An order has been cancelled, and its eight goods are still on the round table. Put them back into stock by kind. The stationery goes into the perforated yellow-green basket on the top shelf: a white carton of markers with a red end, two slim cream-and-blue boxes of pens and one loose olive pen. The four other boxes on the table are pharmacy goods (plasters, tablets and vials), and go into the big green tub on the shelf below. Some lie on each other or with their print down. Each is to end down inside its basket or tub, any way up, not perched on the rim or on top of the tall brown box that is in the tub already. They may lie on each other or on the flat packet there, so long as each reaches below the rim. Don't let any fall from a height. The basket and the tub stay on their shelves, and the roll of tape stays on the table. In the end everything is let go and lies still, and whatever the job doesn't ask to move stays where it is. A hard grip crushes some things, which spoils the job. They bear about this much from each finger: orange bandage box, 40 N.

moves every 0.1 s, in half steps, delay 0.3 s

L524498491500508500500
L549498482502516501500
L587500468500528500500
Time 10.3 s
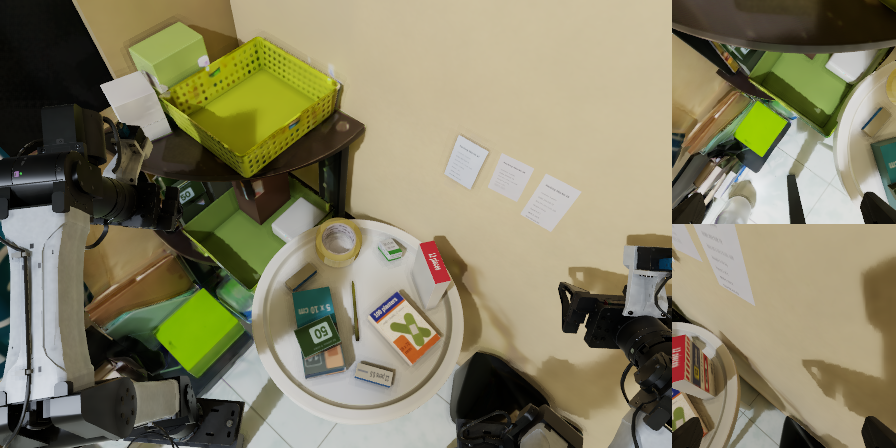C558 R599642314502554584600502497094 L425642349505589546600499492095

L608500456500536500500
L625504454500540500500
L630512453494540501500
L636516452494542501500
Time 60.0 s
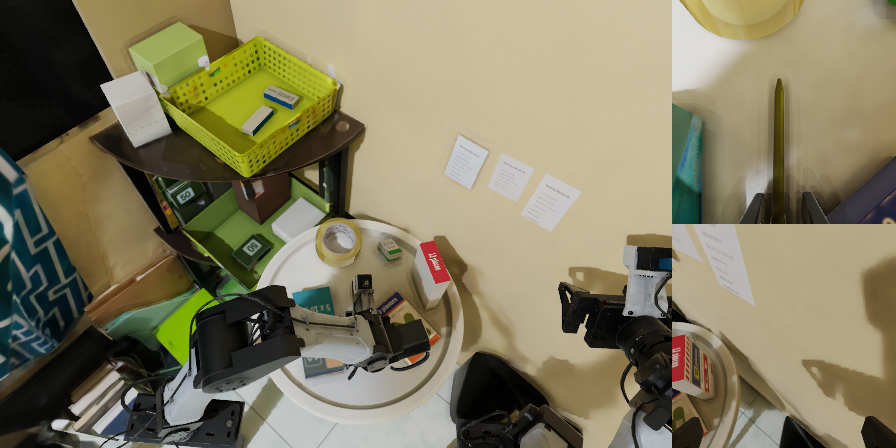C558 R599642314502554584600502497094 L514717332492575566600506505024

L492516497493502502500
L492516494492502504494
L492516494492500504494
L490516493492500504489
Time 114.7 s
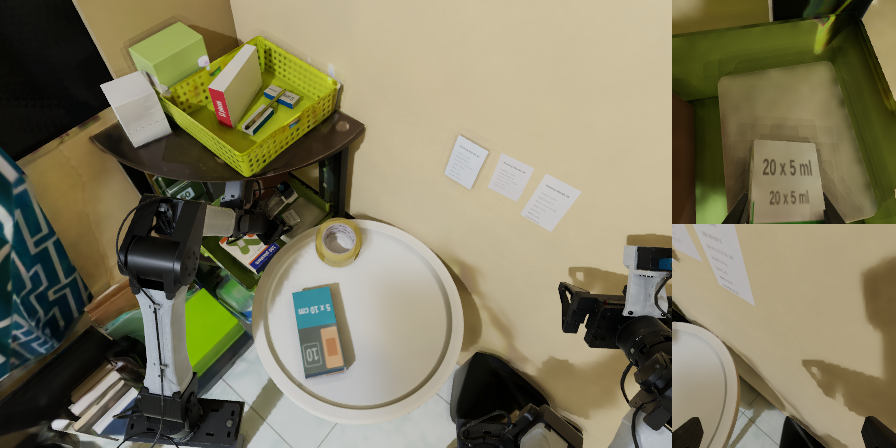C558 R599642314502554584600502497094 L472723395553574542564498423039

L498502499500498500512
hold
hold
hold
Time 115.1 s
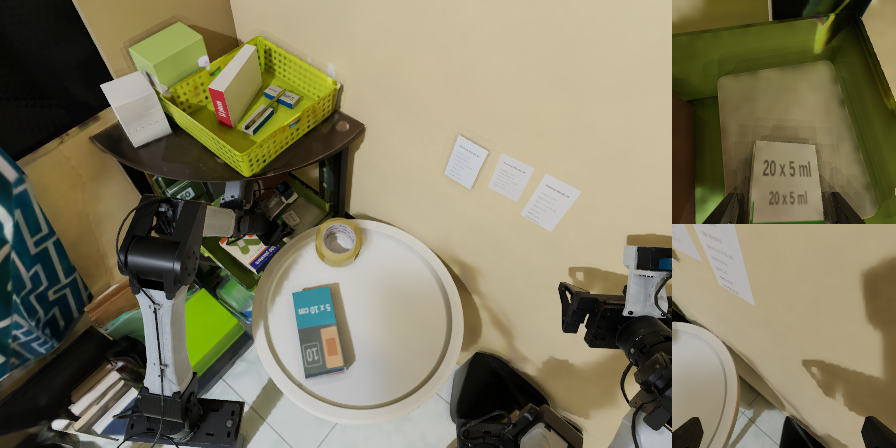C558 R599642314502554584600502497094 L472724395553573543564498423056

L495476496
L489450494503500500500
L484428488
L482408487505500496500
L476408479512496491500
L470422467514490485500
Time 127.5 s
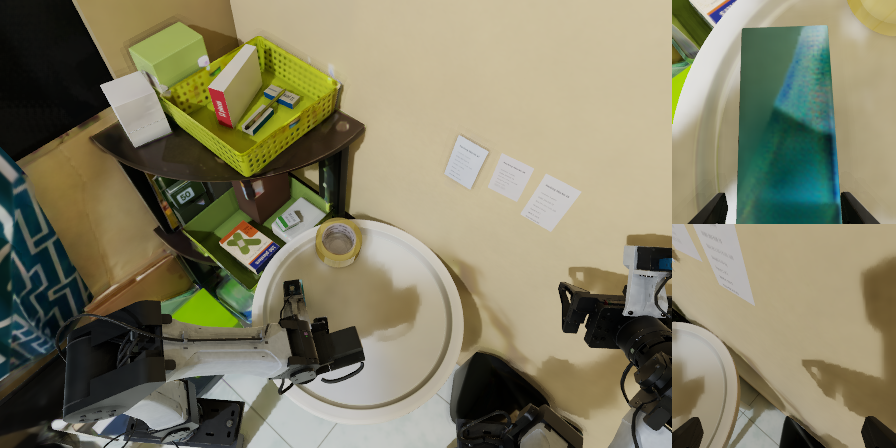C558 R599642314502554584600502497094 L482705321489580559599502516068

hold
hold
hold
L503500500501500498494
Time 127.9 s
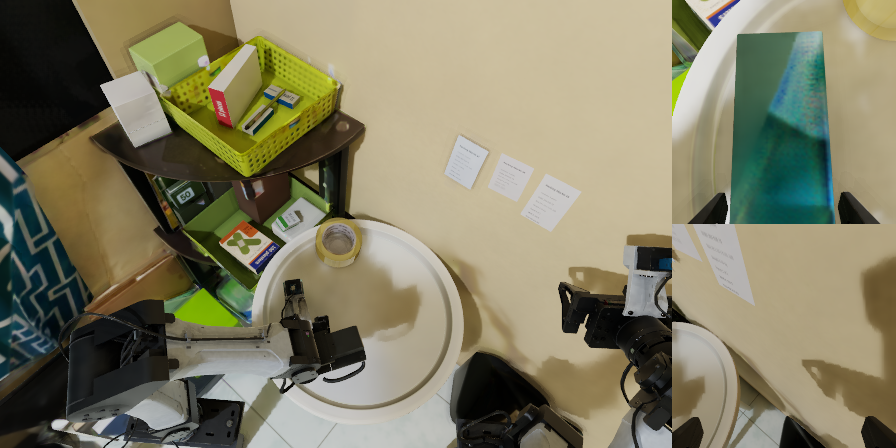C558 R599642314502554584600502497094 L483705322489579560599501517068

L503500500501500498494
L500500500501500498488
L498500499500500500488
L497500498500500500488
L494500498499500502488
L492502497498500503488
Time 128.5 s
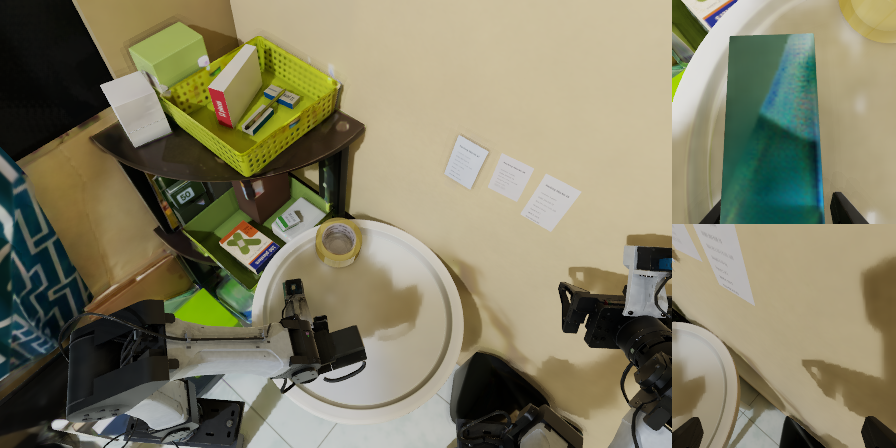C558 R599642314502554584600502497094 L484705322490579560599500517056

L494504495498500503488
L490486493498500503488
L490468493500500503488
L492444494505500496488
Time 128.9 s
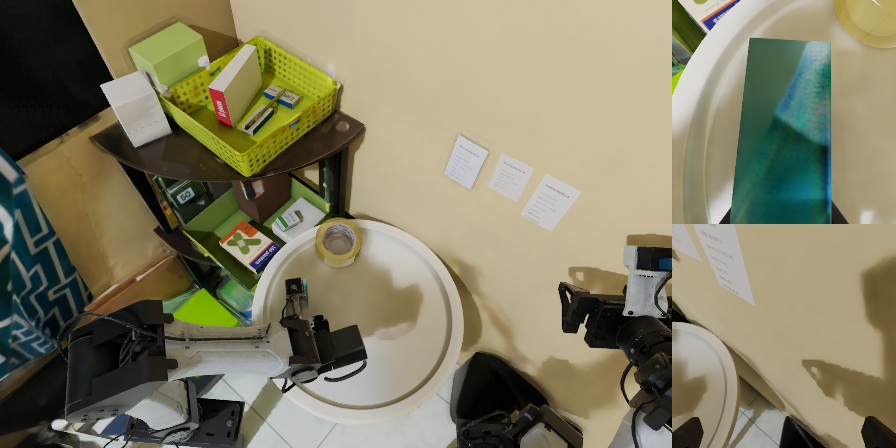C558 R599642314502554584600502497094 L484705323491579561599498517040

L502424497512500484494
L512424501515500476494
L515436504517498478494
L514456505513498482504
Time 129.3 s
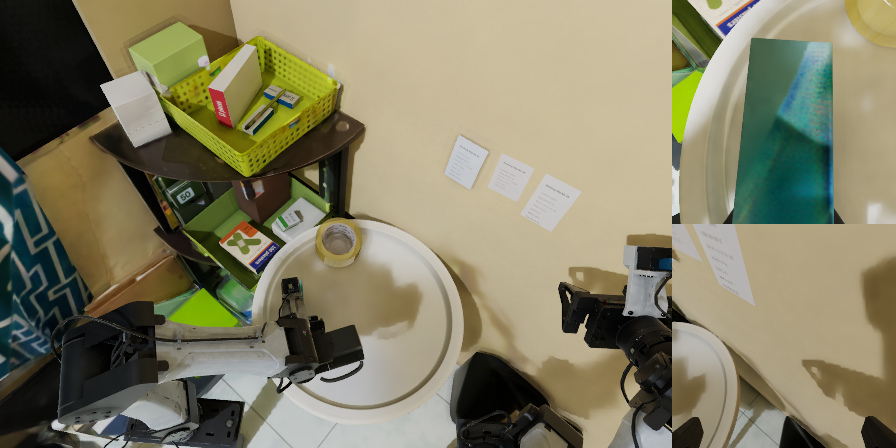C558 R599642314502554584600502497094 L481703322488579560599503517038

L515466504511498486500
L516472505510498487500
L515474506508498489500
L515478506508496489500
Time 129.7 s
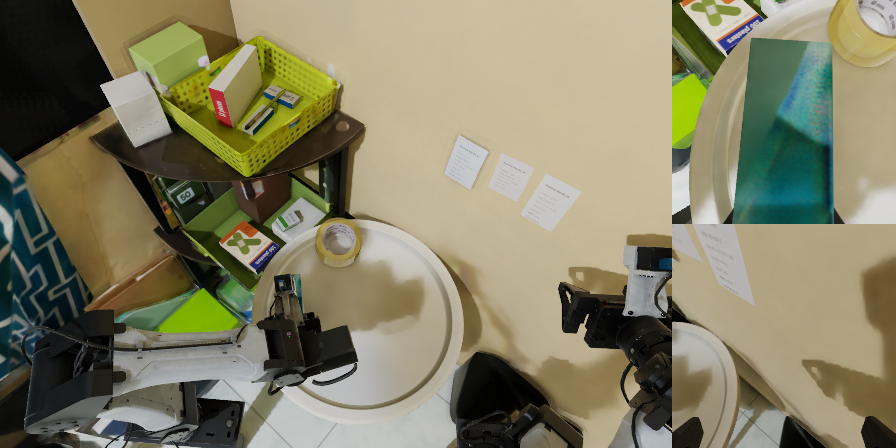C558 R599642314502554584600502497094 L481695321494577564599494516038

L515478506507496488500
L515478506507498488500
L518478506507498488500
L516480505506498489500
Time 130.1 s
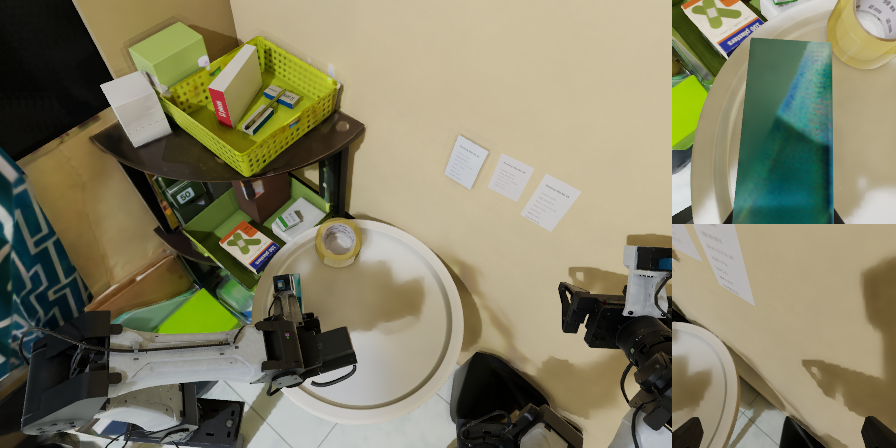C558 R599642314502554584600502497094 L481694321494576565599494516038

L514486505504498491500
L508492503
L503498502
hold
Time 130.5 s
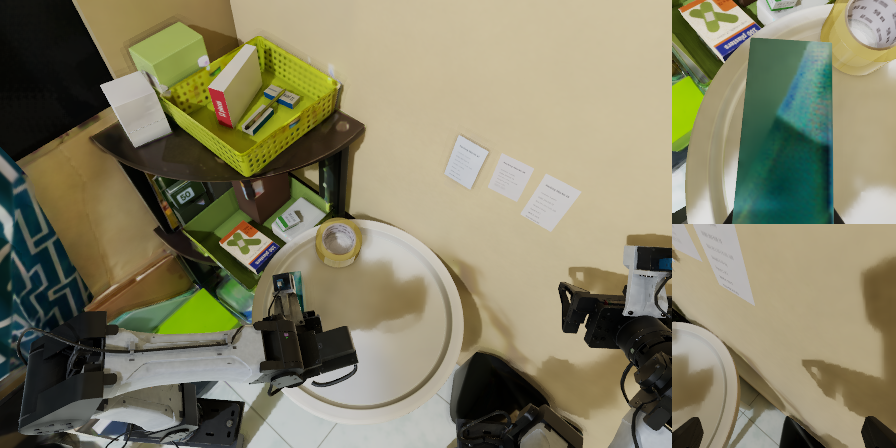C558 R599642314502554584600502497094 L482692322496575566598490516038

hold
hold
hold
hold
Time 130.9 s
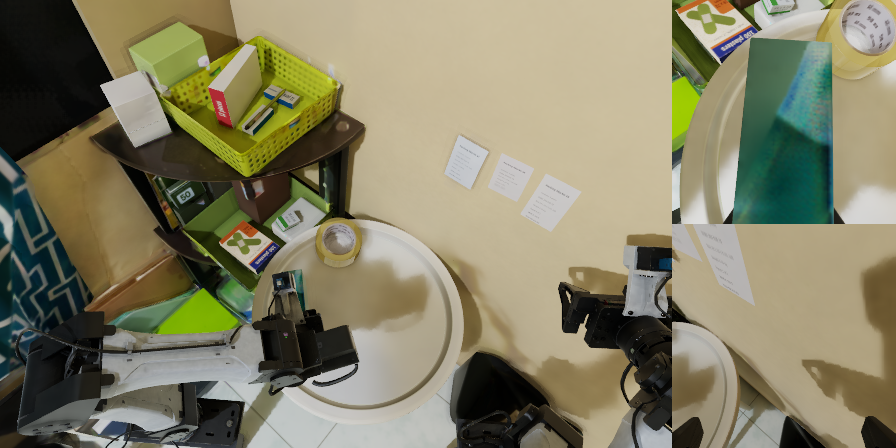C558 R599642314502554584600502497094 L483691322498574567598488517038

hold
L479494522503494502500
L459486544508488503500
L432478581514480508500
L412478604519478514500
L401482618523476520500
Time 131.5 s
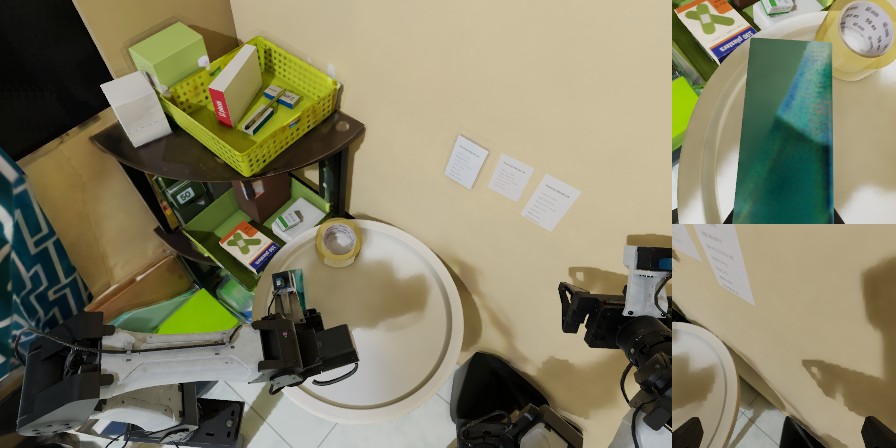C558 R599642314502554584600502497094 L483691323497574567597487518038

L403484622524476521500
L408484623524476518500
L415482624524474515500
L424498615519476514500
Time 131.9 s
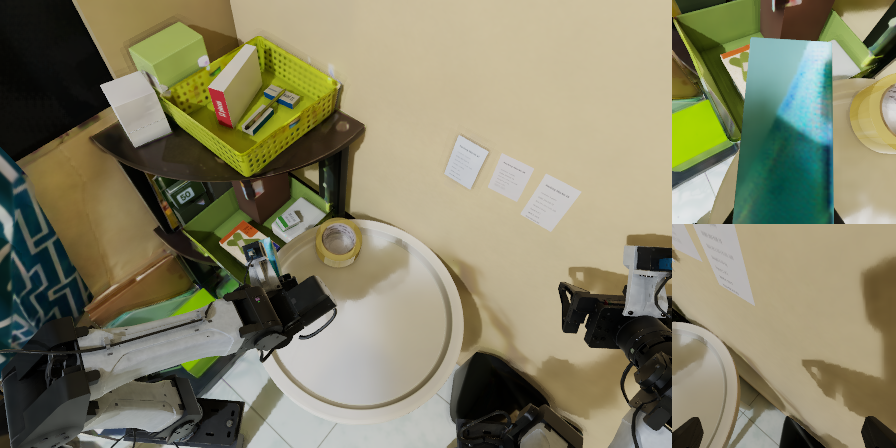C558 R599642314502554584600502497094 L468687339482567572593488534038

L431514608515476514500
L449528594510480510500
L460534583505484506500
L479536574502488504500
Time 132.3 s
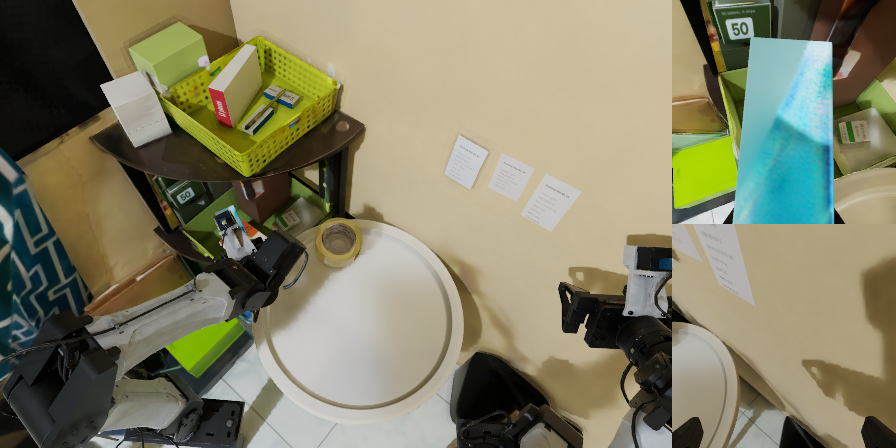C558 R599642314502554584600502497094 L453685355466559573587489549038

L490536570502492501500
L498554566493494500500
L498572559484494498500
L504576555476496492500
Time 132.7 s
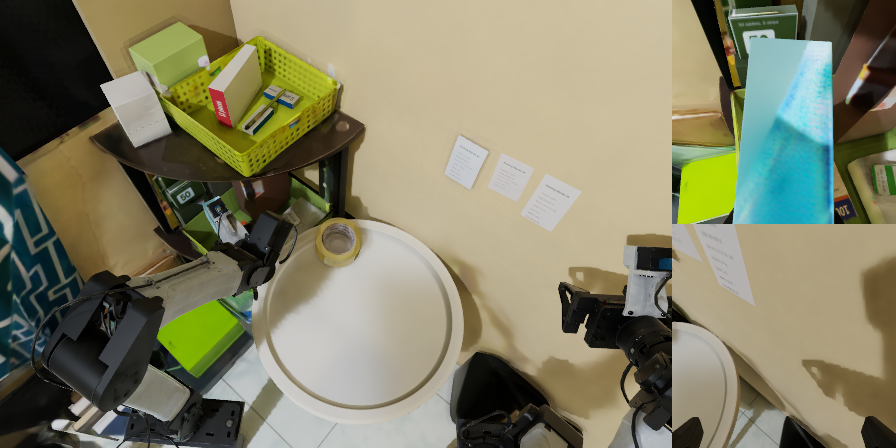C558 R599642314502554584600502497094 L443693368453557568580495559038

L512576551472498487500
L512560531472500481500
L510552510474502478500
L505548494474502478500
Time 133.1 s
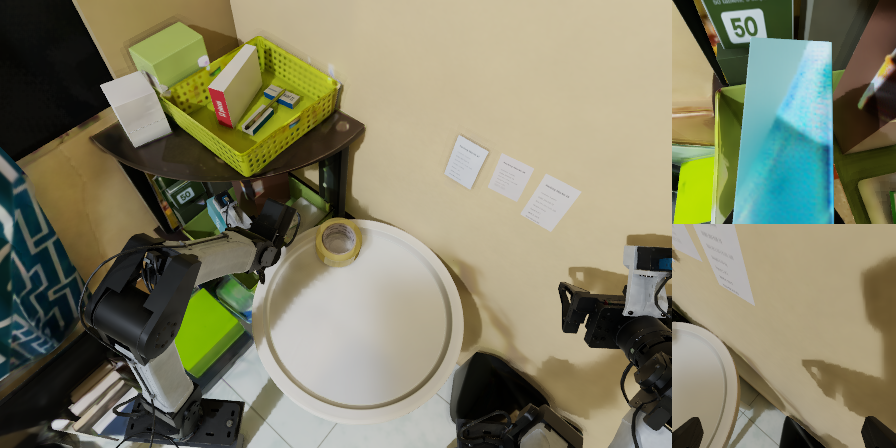C558 R599642314502554584600502497094 L442702376450561561577501563038

L503548492473502480500
L505542496477500480500
L504540498480500483500
L504536495484500488500
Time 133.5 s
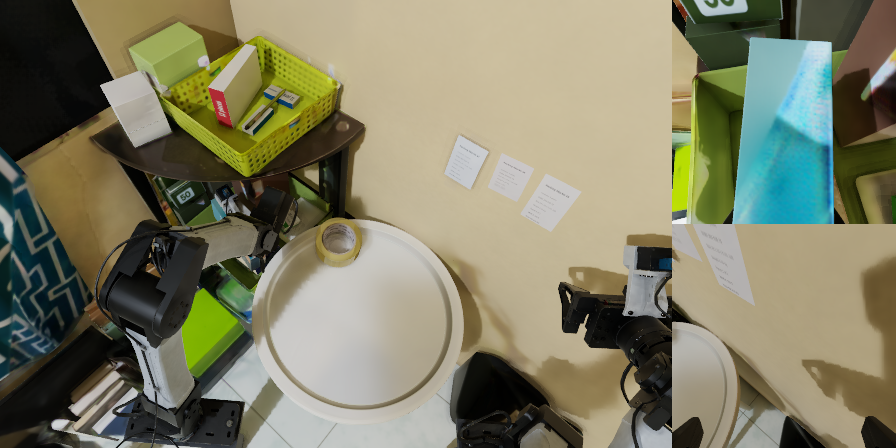C558 R599642314502554584600502497094 L443707379454571554577501564038

L502532497487500490500
L502528497489500492500
L503524500493500492500
L503522500493500492500
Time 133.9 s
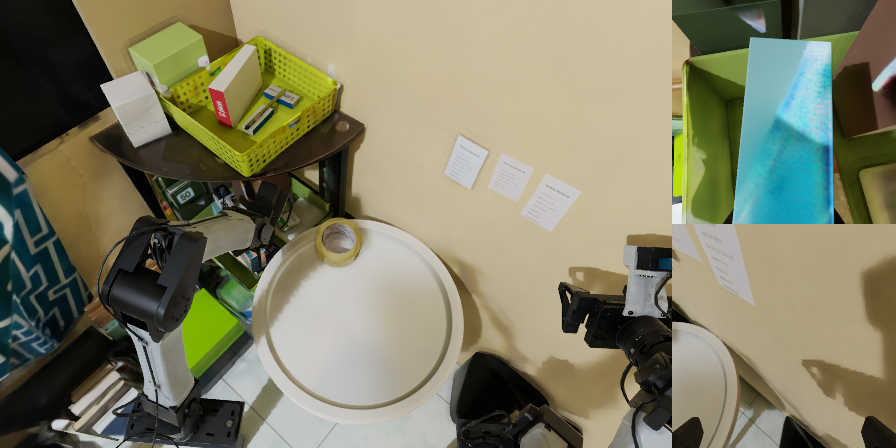C558 R599642314502554584600502497094 L443710379458576549577501564038

L503520500495500494500
L503520500495500494500
L503516500495500496500
L503510500
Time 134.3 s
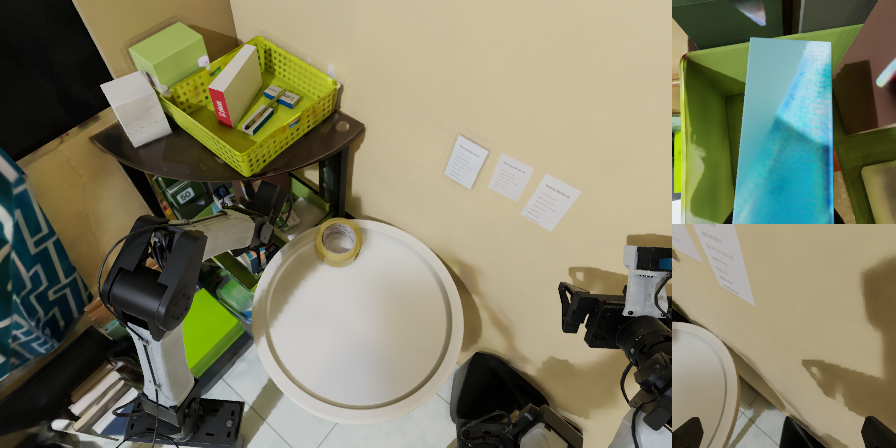C558 R599642314502554584600502497094 L443711379459578548577501564038

L502504501
hold
hold
hold
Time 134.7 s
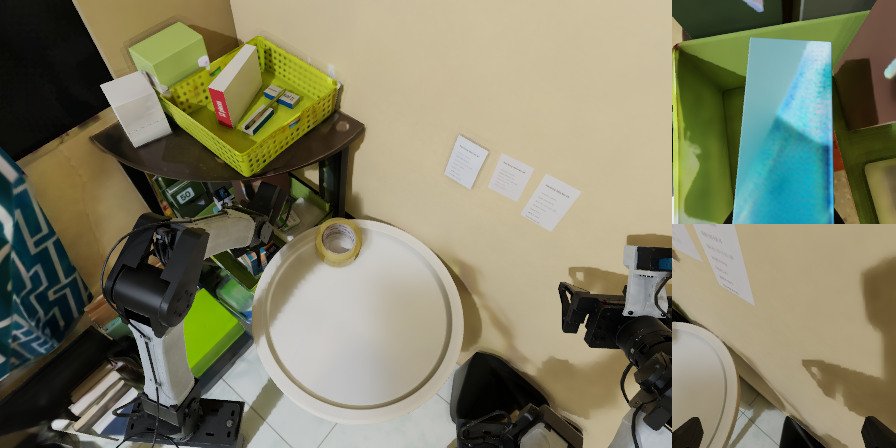C558 R599642314502554584600502497094 L443713379460579546577502564038

L502500501500500500529
L502500501500500500529
L500500500500500500518
L500502497
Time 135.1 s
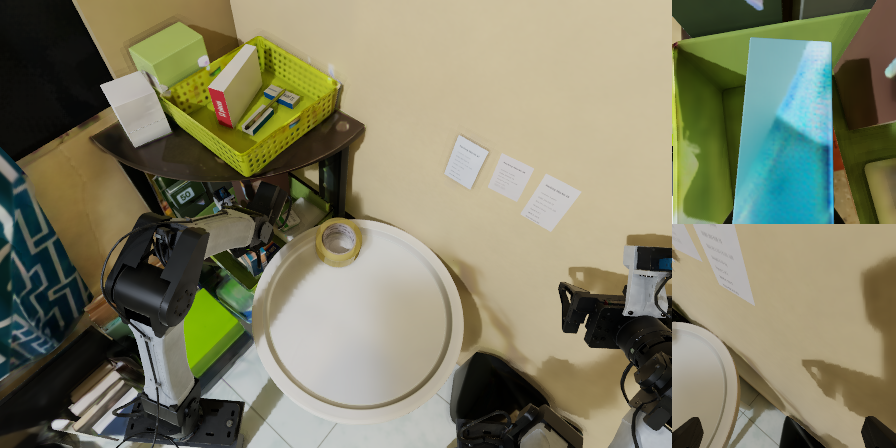C558 R599642314502554584600502497094 L443713379461580546577501564043

L500504497
L500504497
L501484496506500505500
L502464497516500509500
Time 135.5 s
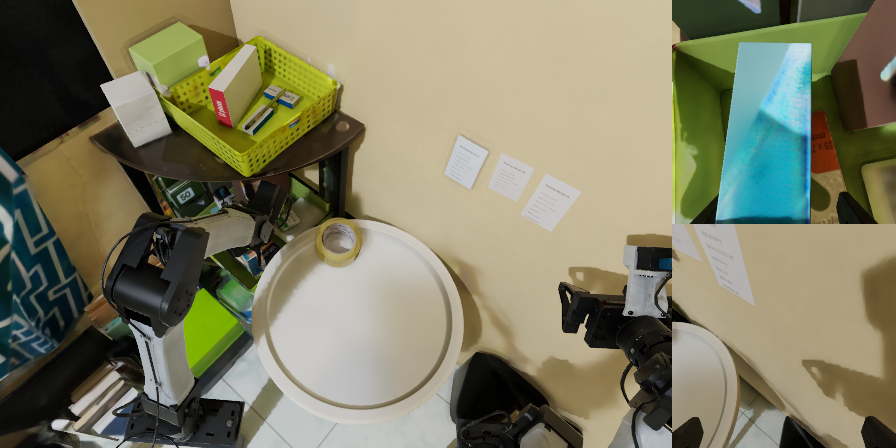C558 R599642314502554584600502497094 L443713379461580546577501564066

L503446492524498518500
L503428490532496524500
L507420480532500524500
L506422472530502523500
L503434442517510518500
L504446418506518515500
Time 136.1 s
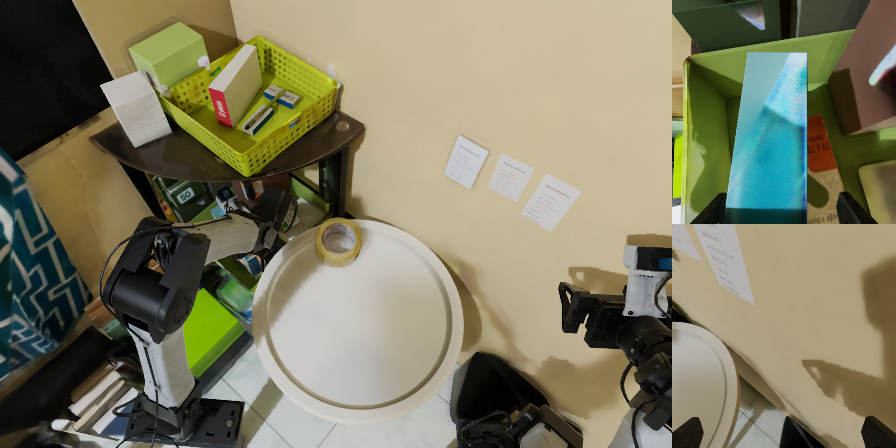C558 R599642314502554584600502497094 L444708378456573552577501564066

L501448388490530510500
L500450370477538510500
L498446356468546506500
L497450348460552503500
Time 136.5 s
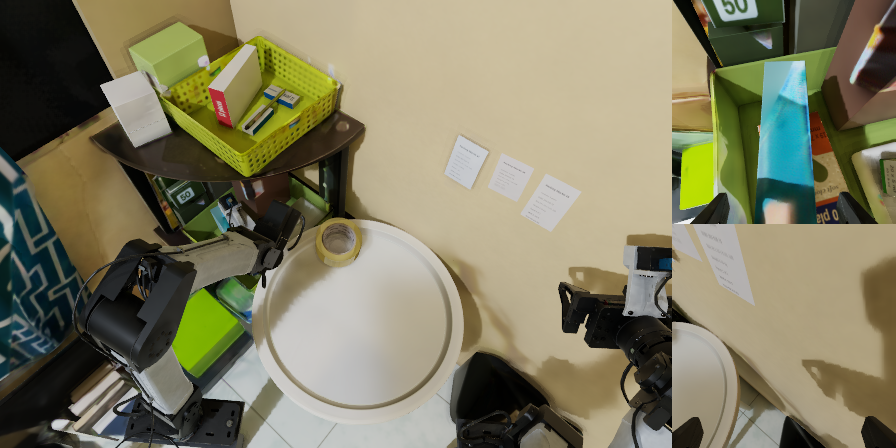C558 R599642314502554584600502497094 L446700370455566561581501559066

L498446356463552500500
L498446369468550496500
L501452398478540496500
L504454425486532495500
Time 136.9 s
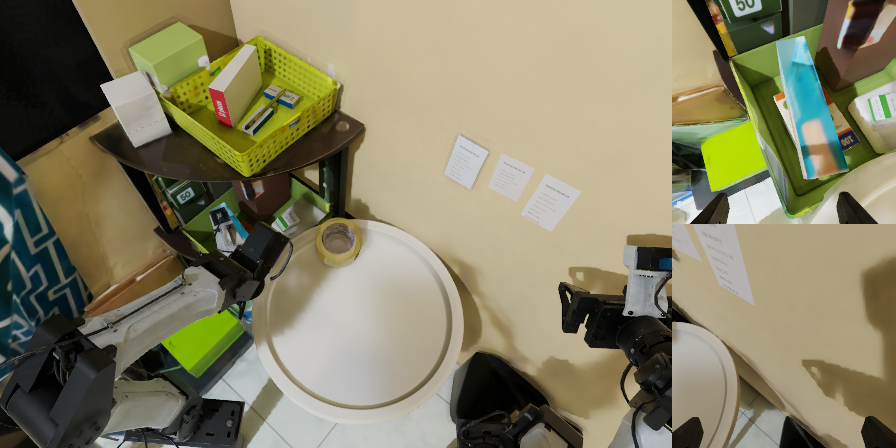C558 R599642314502554584600502497094 L447689353467570563590503543066

L505470456491522498500
L504486475494514501500
L502498484495510504500
L503498490496508502500
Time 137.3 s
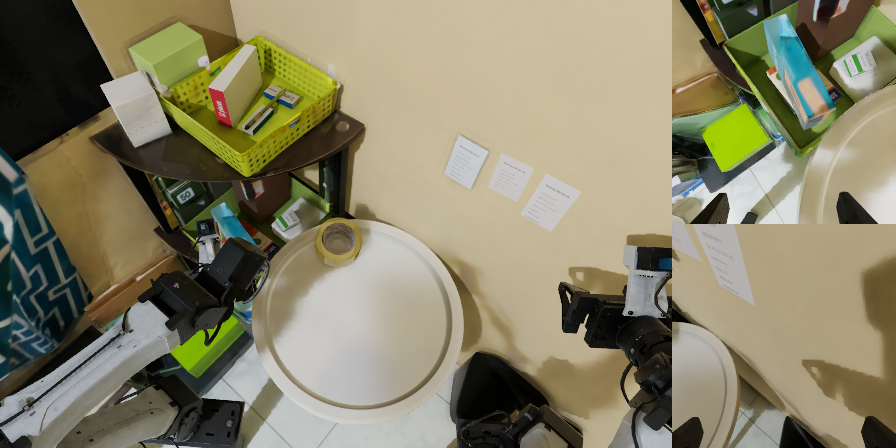C558 R599642314502554584600502497094 L448679338484576563597500526066

L503496492499508502500
L505494494500508500500
L505494496500506500500
L504494498
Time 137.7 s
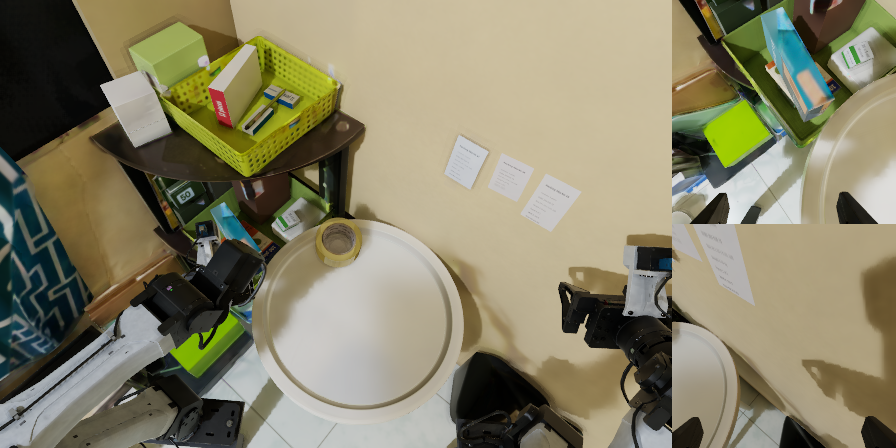C558 R599642314502554584600502497094 L448678336486578561598501522066

L503496500
hold
hold
hold
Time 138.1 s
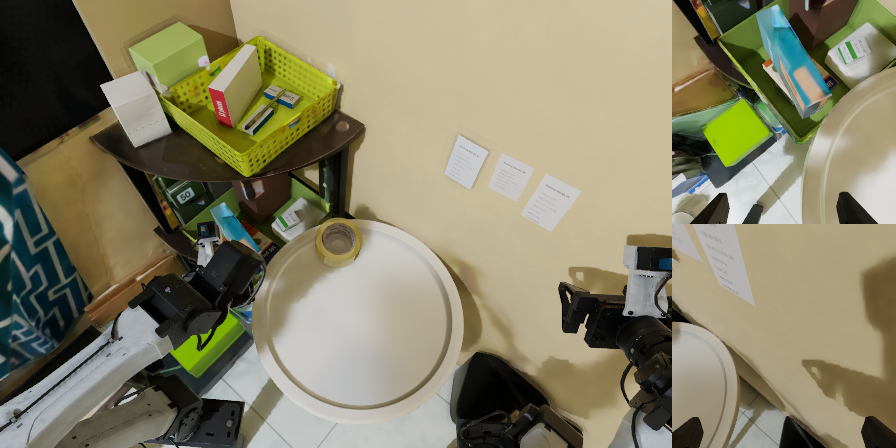C558 R599642314502554584600502497094 L449678335487578561598501519066

hold
hold
hold
hold
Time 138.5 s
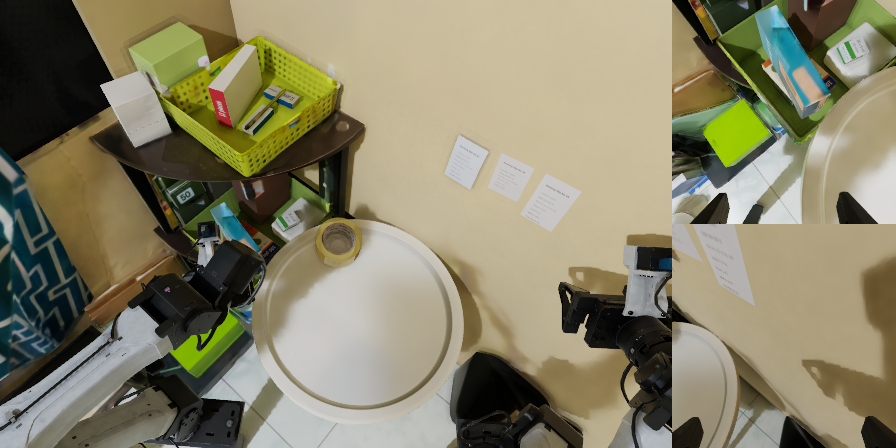C558 R599642314502554584600502497094 L449677335487578561598501519066

hold
hold
hold
hold
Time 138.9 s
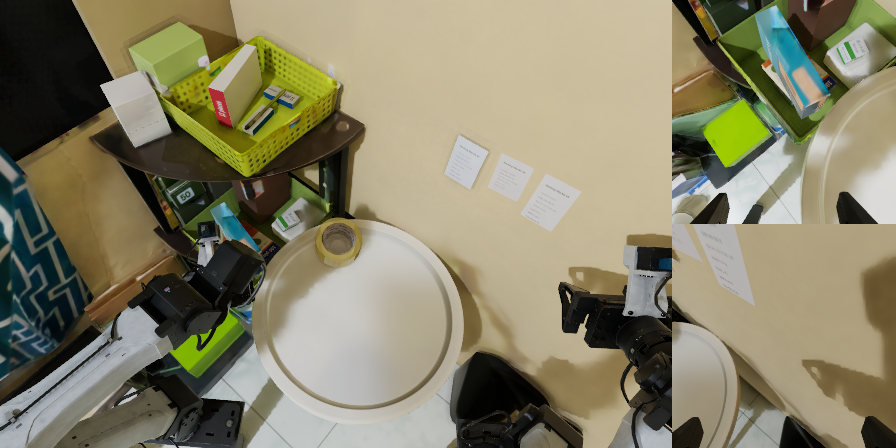C558 R599642314502554584600502497094 L449677335487578561598501519066

hold
hold
hold
hold
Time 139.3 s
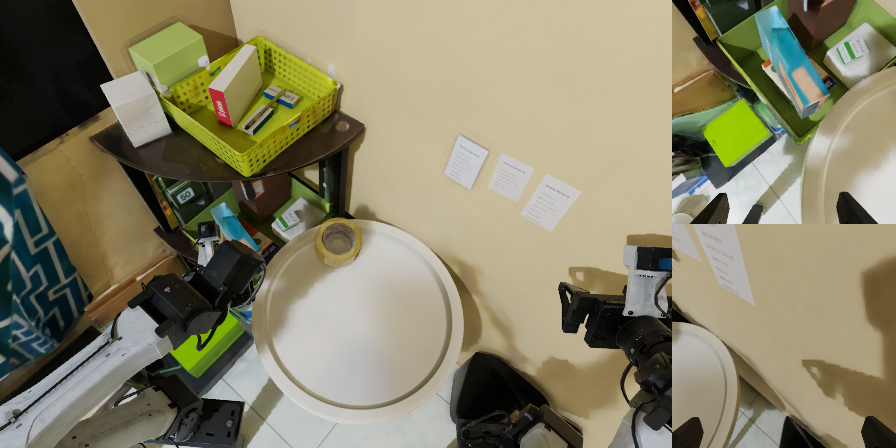C558 R599642314502554584600502497094 L449677335487578561598501519066

done
